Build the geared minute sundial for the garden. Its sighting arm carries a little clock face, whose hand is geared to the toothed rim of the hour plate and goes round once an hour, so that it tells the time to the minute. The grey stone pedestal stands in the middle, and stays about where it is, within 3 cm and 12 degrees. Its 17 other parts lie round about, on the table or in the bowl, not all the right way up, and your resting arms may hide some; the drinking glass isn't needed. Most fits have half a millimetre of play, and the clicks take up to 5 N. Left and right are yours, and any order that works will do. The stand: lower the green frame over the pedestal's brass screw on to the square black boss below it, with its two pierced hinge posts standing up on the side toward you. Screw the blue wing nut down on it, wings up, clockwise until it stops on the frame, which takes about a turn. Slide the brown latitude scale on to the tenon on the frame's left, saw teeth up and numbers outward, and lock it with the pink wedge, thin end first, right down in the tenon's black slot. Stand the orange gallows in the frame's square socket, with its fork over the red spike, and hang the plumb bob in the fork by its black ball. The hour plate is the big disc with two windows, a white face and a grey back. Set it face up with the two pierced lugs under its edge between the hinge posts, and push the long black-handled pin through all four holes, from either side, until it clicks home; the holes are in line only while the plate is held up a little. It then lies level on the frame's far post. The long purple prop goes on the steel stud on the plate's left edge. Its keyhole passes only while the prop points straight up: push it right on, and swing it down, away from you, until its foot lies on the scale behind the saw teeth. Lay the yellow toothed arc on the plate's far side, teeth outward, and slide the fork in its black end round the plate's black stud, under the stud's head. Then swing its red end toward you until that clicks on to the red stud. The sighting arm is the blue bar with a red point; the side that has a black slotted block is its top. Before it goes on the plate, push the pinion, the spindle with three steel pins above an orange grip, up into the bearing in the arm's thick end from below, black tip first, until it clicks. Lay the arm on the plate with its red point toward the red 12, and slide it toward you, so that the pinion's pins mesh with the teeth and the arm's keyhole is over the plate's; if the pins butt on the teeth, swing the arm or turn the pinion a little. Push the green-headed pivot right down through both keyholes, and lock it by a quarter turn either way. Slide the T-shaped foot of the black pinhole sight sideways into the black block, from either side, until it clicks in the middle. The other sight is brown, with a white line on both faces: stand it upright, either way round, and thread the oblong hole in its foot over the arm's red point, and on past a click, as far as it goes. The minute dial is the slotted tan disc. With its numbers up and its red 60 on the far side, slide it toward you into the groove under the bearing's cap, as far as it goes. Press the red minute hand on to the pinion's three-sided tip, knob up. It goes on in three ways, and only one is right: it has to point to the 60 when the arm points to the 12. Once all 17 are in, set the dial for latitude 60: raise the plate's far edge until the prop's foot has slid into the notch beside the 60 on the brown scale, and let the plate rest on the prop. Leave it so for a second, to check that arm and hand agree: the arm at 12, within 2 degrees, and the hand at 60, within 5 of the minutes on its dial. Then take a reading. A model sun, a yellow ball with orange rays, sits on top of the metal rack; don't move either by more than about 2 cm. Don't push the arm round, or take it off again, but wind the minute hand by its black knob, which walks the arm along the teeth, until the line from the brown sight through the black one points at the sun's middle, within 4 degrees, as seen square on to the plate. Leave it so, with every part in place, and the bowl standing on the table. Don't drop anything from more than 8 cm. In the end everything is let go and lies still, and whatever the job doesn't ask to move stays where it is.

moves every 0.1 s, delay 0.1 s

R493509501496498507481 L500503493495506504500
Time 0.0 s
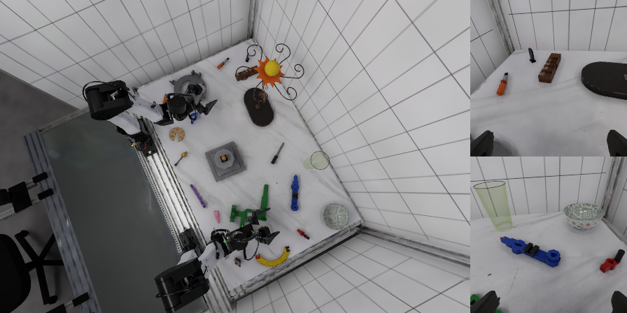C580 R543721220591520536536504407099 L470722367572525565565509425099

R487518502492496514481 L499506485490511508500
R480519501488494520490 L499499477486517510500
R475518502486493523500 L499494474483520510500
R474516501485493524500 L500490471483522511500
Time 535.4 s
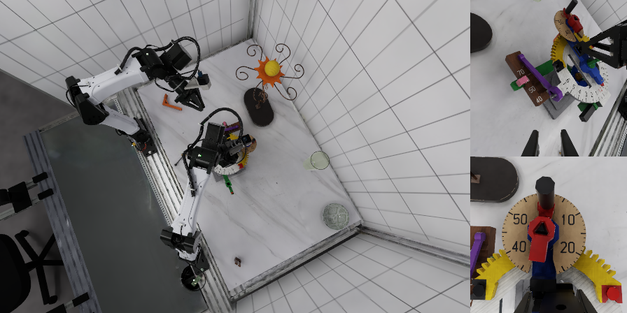C580 R502700291547585522541501409035 L468689331561561449477452415019

R492502506500501501492
R492504508500501501495
R493506508500500502490
R493506508500500502490
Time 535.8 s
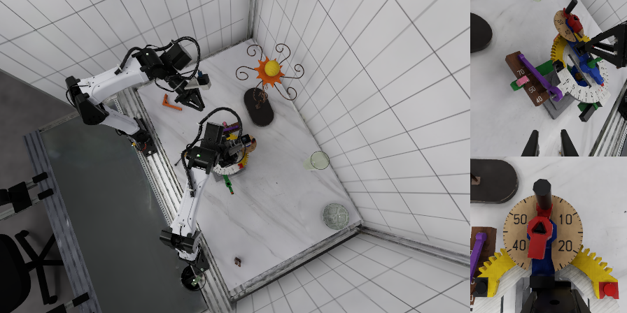C580 R502699290548585522540501409030 L468689331561561449477452415019

R493506508500500502491
R493506508
R493506508
R492506510
R491506513
R491506513
R491506512501499502490
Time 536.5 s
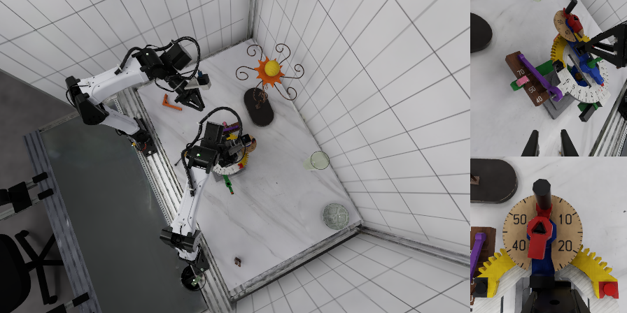C580 R502699291548585521540499408029 L468689331561561449477452415019

R491506512502499502490
R491506512502499502490
R491506512502499502490
R491506512502499502490
R491506512502499502490
R491506512502499502490
R491506512502499502490
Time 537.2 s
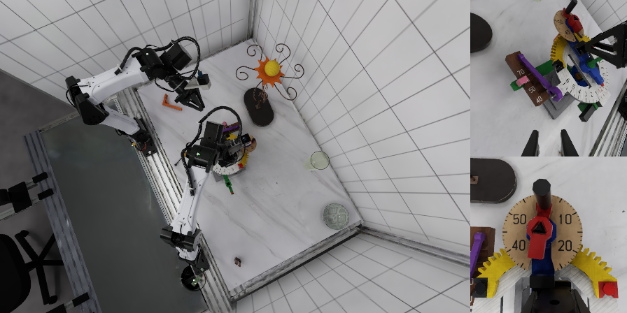C580 R502699290549585520540499408029 L468689331561561449477452415019

R492506512502499503490
R492505511503499503490
R492505511503498503490
R492505511503498503490
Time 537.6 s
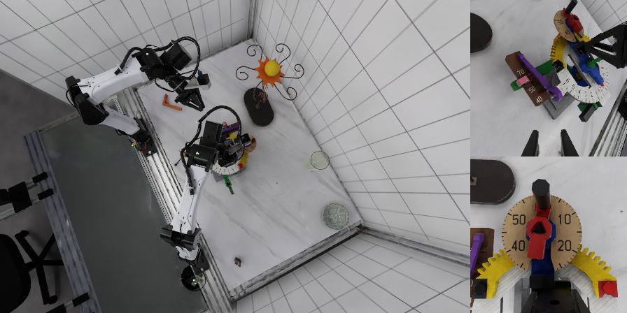C580 R502699291549585519539498408029 L468689331561561449477452415019

R493505511503498503490
R492503514503499502490
R491501516502499501490
R491500517503499501490
R491500517504498502490
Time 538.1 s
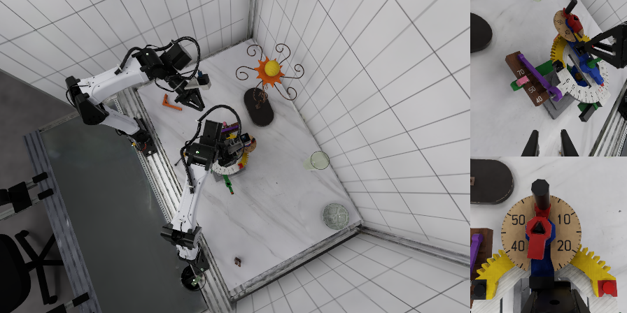C580 R502699291550585517538496408029 L468689331561561449477452415019

R491500517506498502490
R491500517506497502490
R491500517506497502490
R491500517506497502490
R491500517506497502490
R491500517506497503490
R491500517506497503490
R491500517506497503490
R491500517504498502490
R491500516502499501490
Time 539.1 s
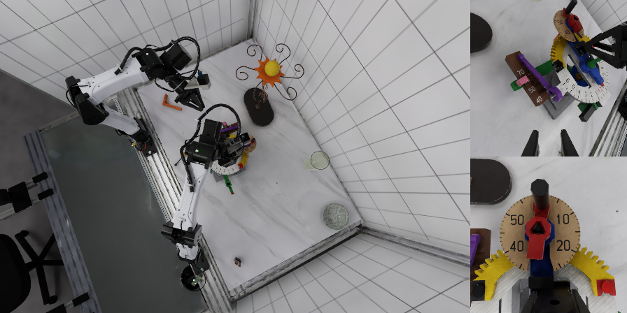C580 R502699291551585516538495407029 L468689331561561449477452415019

R491500517503499500490
R491499517505499501490
R491500518506498501490
R491500518506498502490
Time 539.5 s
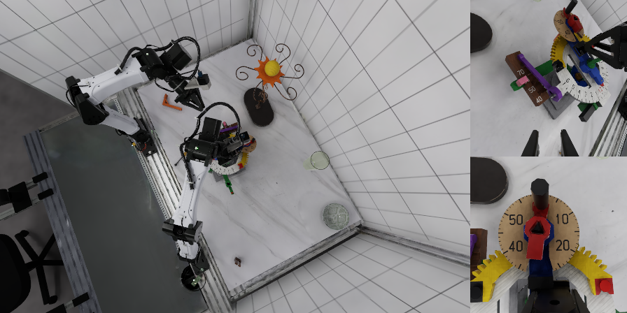C580 R502699290552585513537492407029 L468689331561561449477452415019

R491500518507498502490
R491500518507498502490
R491500518507498502490
R491500518507498502490
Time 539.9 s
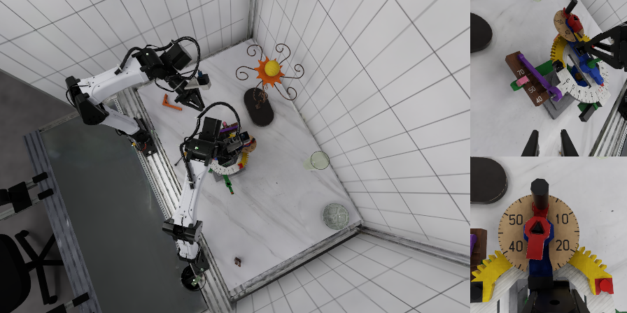C580 R502699290552585513536491407029 L468689331561561449477452415019

R491500518507497502490
R491500518507497502490
R490500520506498502490
R489500521504499501490
R489499522505499501490
R489499522507498501490
R489499523509498502490
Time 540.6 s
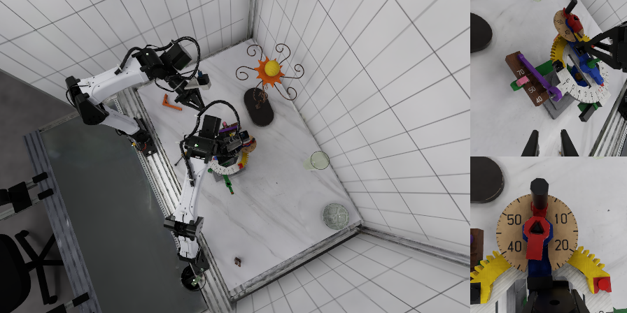C580 R502699290553585509535488407029 L468689331561561449477452415019

R489499523509497502490
R489499523509497502490
R489499523509497502490
R489499523509497502490
R489499523509497502490
R489499523509497502490
R489499523509497502490
R493499514506498501490
R497500507503499501490
R499500502501500500490
R499501501
R498501501500499501530
R498501502500499501530
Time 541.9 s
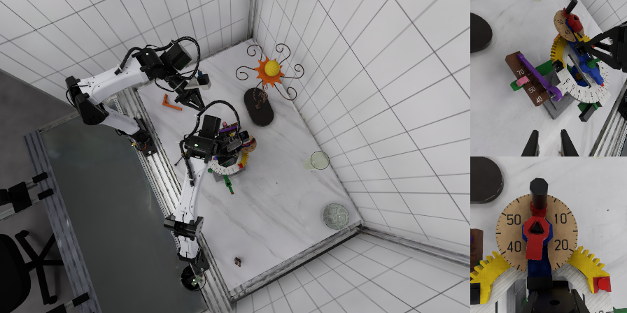C580 R502699291553585509535488407038 L468689331561561449477452415019

R498501501500499501519
R502501497
R505502495
R505502494
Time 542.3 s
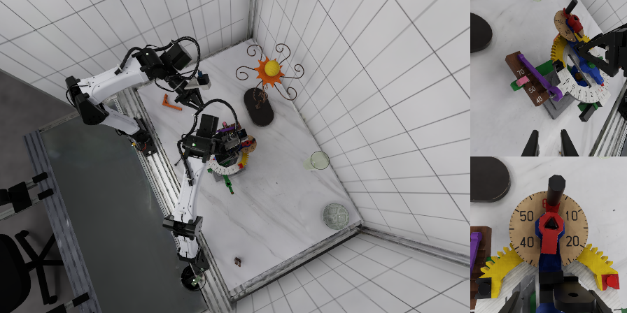C580 R500699292552584512537490408057 L468689331561561449477452415019

R508503496501499501500
R511504498504497502500
R510503497503497503500
R508497497505497503500
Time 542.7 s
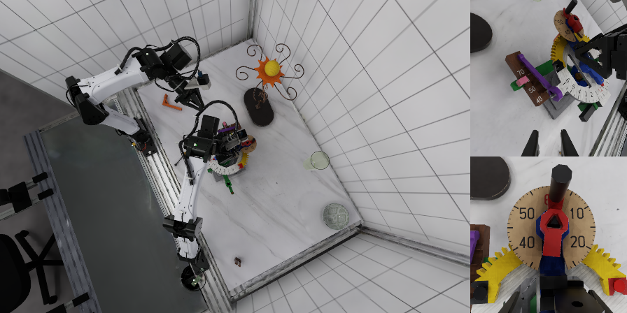C580 R501703293550586513538492408057 L468689331561561449477452415019

R505494497505497502500
R502496495504497502500
R502498494502498502500
R502500493501498503500
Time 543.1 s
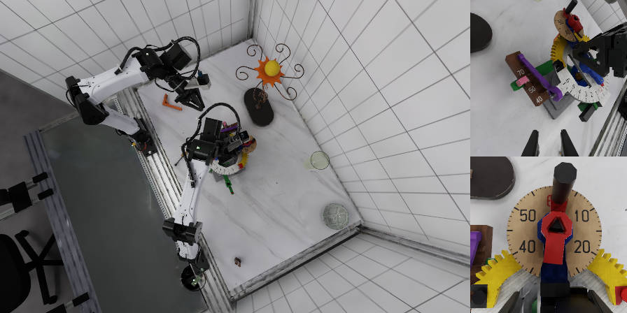C580 R501703293549586517540495408057 L468689331561561449477452415019

R502500493
R502498492
R503495492
R504494492
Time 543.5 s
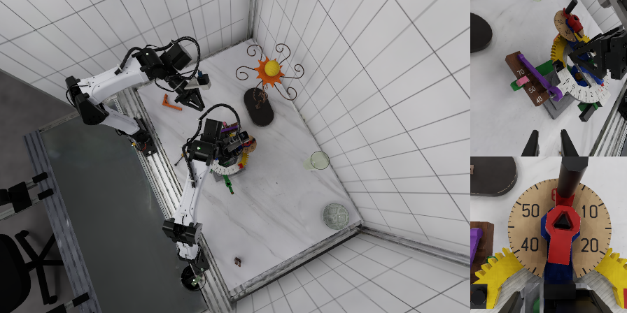C580 R500705294547586518541497409057 L468689331561561449477452415019

R504493491
R504493490
R504493490
R504493490
R504493490
R504493490
R504493490
R504493491
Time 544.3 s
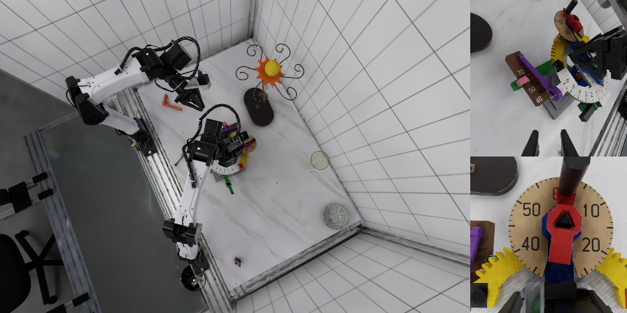C580 R500705294546587519541497409057 L468689331561561449477452415019

R504494492
R505495491
R504496492
R504497493
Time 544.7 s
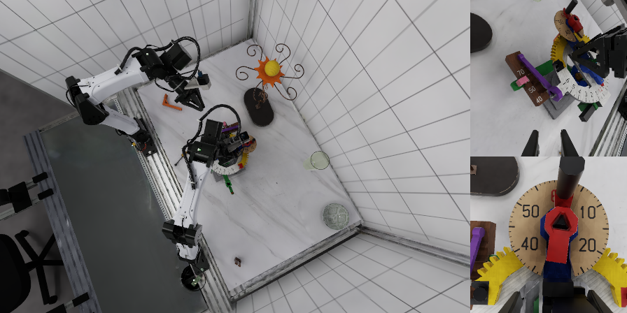C580 R501704293546587519542498409057 L468689331561561449477452415019

R503498493
R503498493
R503498494
R503497494
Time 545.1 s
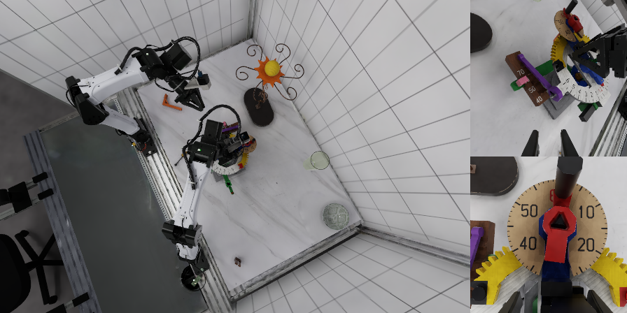C580 R500704293546587519542498409057 L468689331561561449477452415019

R503496494
R503496494
R503496494
R503496494
R503497494
R503497494
R502498495
R501500496
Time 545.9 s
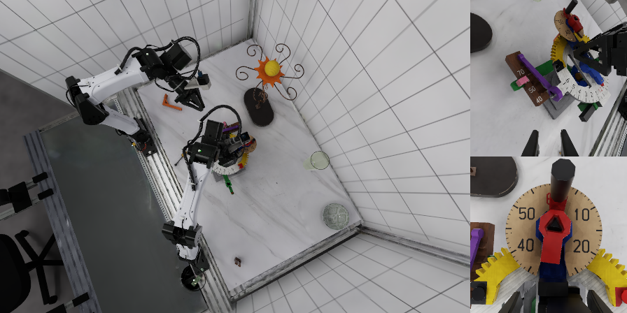C580 R501703292546586519541498409057 L468689331561561449477452415019

R501501496
R501501496
R501501496
R501501496
R500501497
R500500497
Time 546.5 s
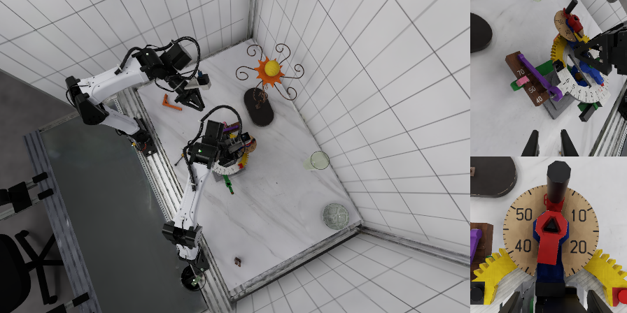C580 R501703292546587519541497409057 L468689331561561449477452415019

hold
hold
hold
R500500499499501499487
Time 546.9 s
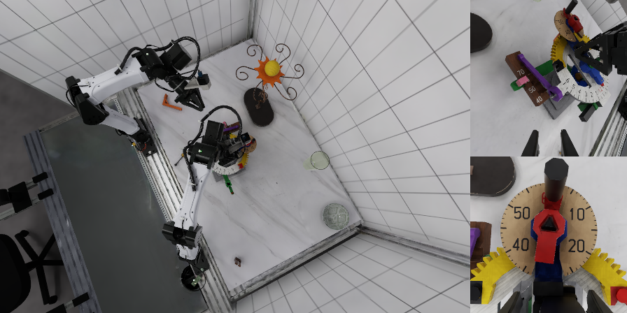C580 R501703292546587518541497409057 L468689331561561449477452415019

R500500500499501499487
R500500500500501499493
hold
R501499502
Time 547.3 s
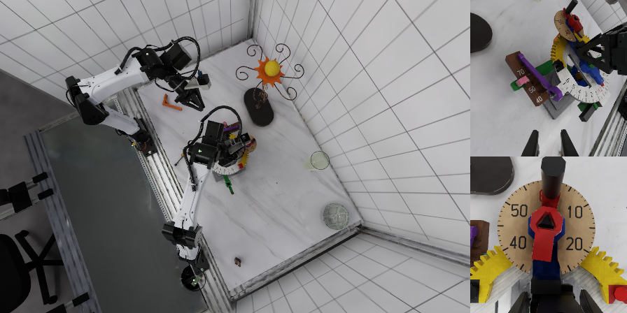C580 R501704291546587517541496409045 L468689331561561449477452415019

R500499502
R500499502500501499493
R500499502500500499493
R501499502
R501499502
R501499502
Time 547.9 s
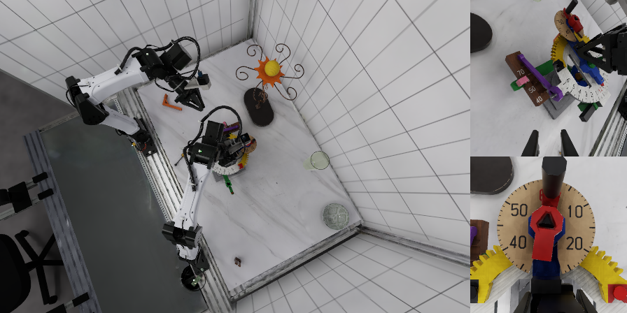C580 R501704291546587517541496409038 L468689331561561449477452415019

R501499502
R500499503501501499495
R500499503501501499495
R500499503501501499492
R500499503500501499493
R500499504500501499486
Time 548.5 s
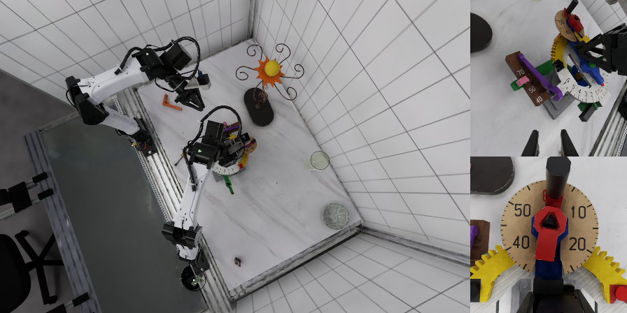C580 R501703291546587518542496409033 L468689331561561449477452415019

R500499504500501499487
R501500504500501499492
R501500505500501499492
R502500504500501499492
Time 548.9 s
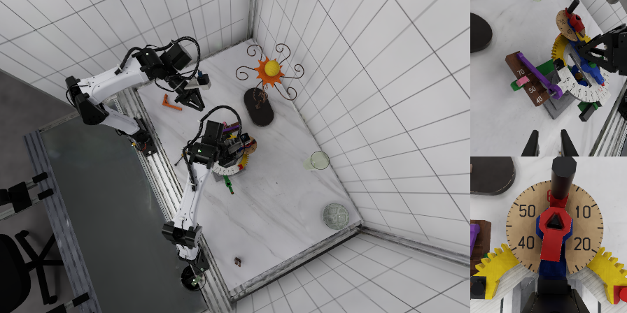C580 R501703291546587518541497409028 L468689331561561449477452415019

R502500504
R502500504
R501500504
R502500504
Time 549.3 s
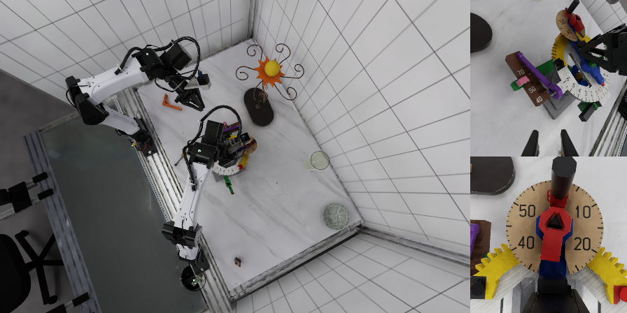C580 R501703291546587517541496409028 L468689331561561449477452415019

R502500504
R502500504
R502500504
R502500504
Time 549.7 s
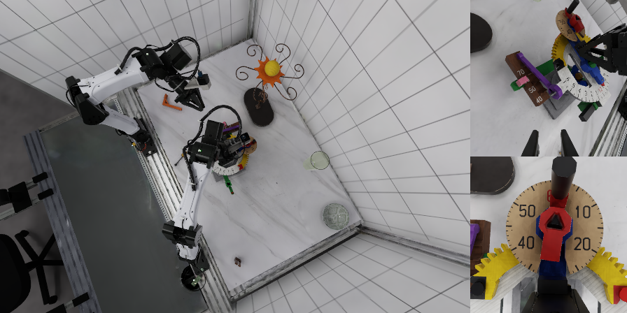C580 R501703291546587517541496409028 L468689331561561449477452415019

R502500504
R502500504
R502500504
R502500504
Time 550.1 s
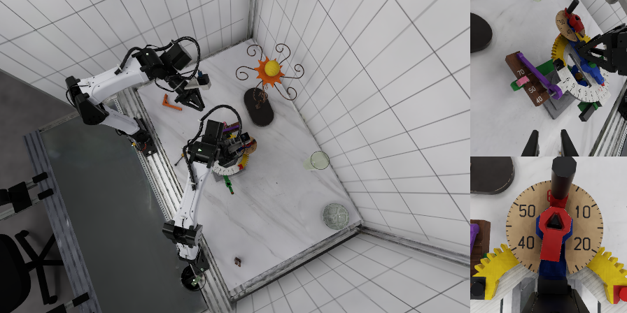C580 R501703291546587517541496409028 L468689331561561449477452415019

R502500504
R501500504
R502500504
R502500504
R502500504
R502500504
R502500504
R502500503
R502500503
R501500503
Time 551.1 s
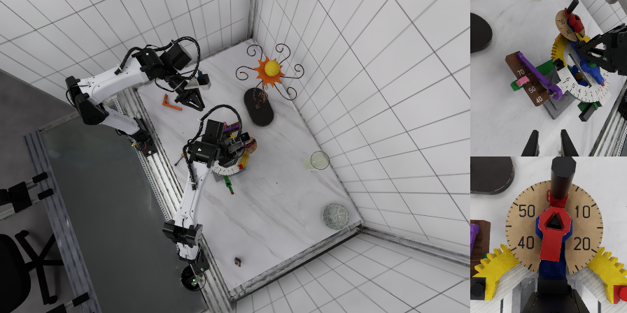C580 R501703291546587517541496409028 L468689331561561449477452415019

R501500503
R502500503
R501500504
R501500505
R500500506
R500500506
R500500505
R500500505
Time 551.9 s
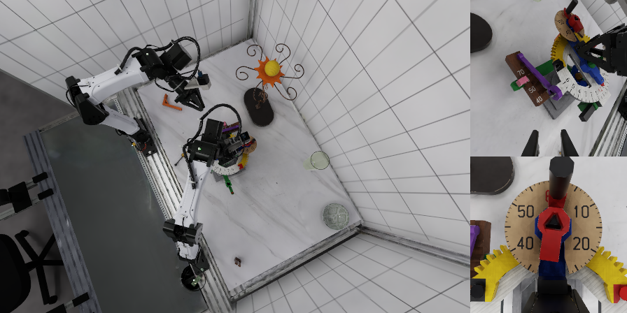C580 R501703292546587516541495409028 L468689331561561449477452415019

R500500505
R501500505
R500500505
R500500505
R500500505
R500500505
R500500505
R501500505
R501500505
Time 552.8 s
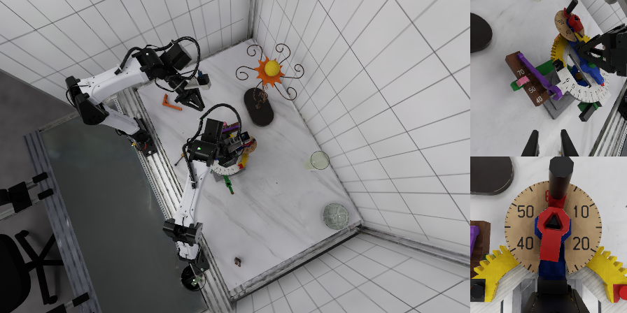C580 R501703292547587516540495409028 L468689331561561449477452415019

R501500505
R501500505
R500500505
R501500505
R501500505
R501500505
R501500505
R501500505
R501500505
R501500505
R500500504
R501500504
R501500504
R501500504
R500500505
R500500506
R500500507
R499500507
R499500507
R499500507
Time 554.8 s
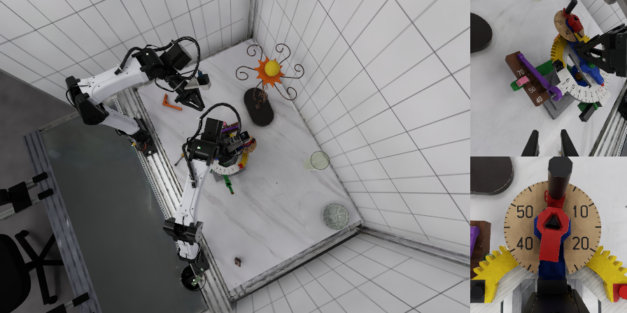C580 R501703292547587515540494409028 L468689331561561449477452415019

R499500507
R499500507
R499500507
R499500507
R500500507
R499500507
R499500508
R499500509
R498500510
R498500510
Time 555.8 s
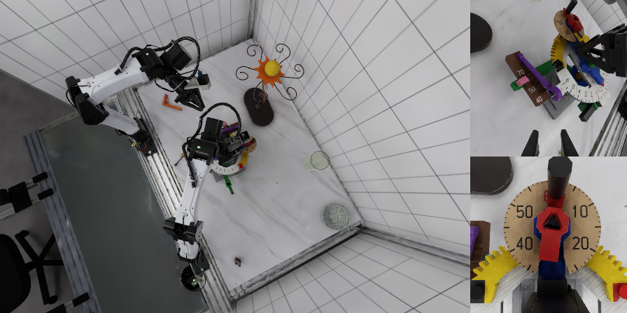C580 R501703292547587514540494409028 L468689331561561449477452415019

R498500510503499500490
R498500510503499500490
R498500510503499500490
R498500510503499500490
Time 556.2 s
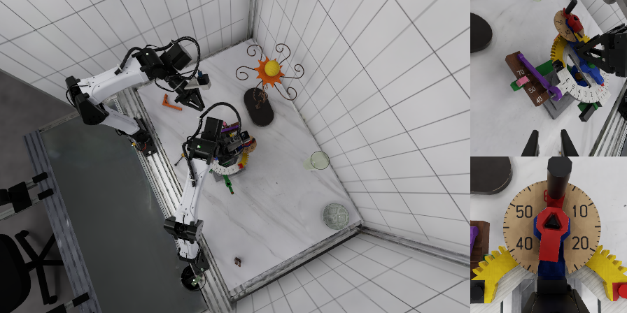C580 R501703292547587514540493408028 L468689331561561449477452415019

R498500510504499499490
R498500510504499499490
R498500510504498499490
R498500510504498499490
R499500507503499500490
R499500504502499500490
R499500501501500500490
R500500499
R500500500500500500514
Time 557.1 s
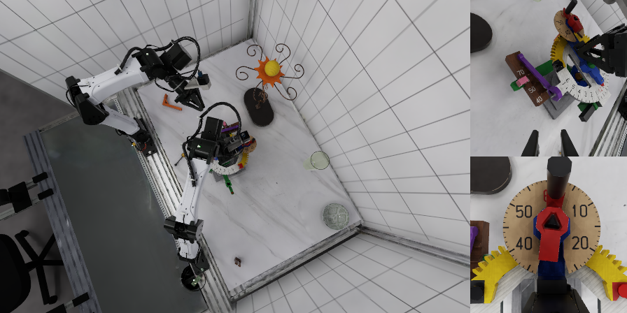C580 R501703292547587514539493408028 L468689331561561449477452415019

R500500500500500500506
hold
R496505493496499502500
R495507492496499503500
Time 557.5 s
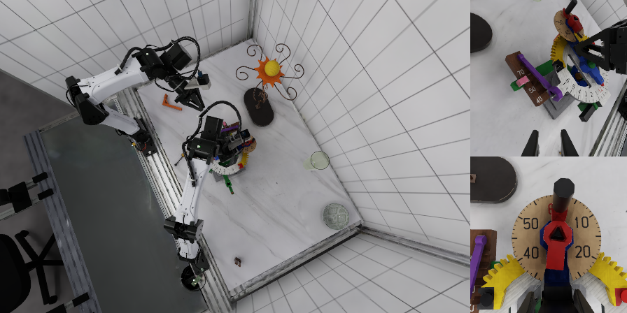C580 R502702294549586517539496408034 L468689331561561449477452415019

R495507492496499503500
R495507492496499503500
R494507491495499503500
R494507491495499503500
R494507491495499503500
R494507491495499503500
R494507491495499504500
R494507491495499504500
R494507492496499503500
R494507492495499503500
R494507492495499503500
R494507491495499503500
R494507491495499503500
R494507492495499503500
R494507492496499503500
R494507492496499503500
R494507491495499503500
R494507492496499503500
R494507492496499503500
R494507492496499503500
R494507492496499503500
R494507492496499503500
R495505492496499503500
R496501494498499503500
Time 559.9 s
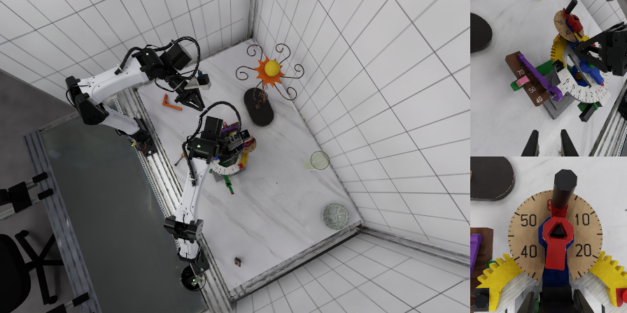C580 R501703294549586515539494408034 L468689331561561449477452415019

R497500494498499502500
R497499495
R498499495
R498498495
R498499495
R499500497499500501500
R500500499500500500500
R500500499500500500520
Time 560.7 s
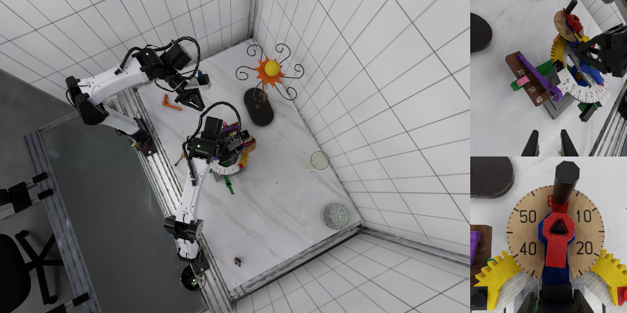C580 R501704294548586515539494408034 L468689331561561449477452415019

R500500499500500500520
R500499499500500500511
R501498498
R501498498
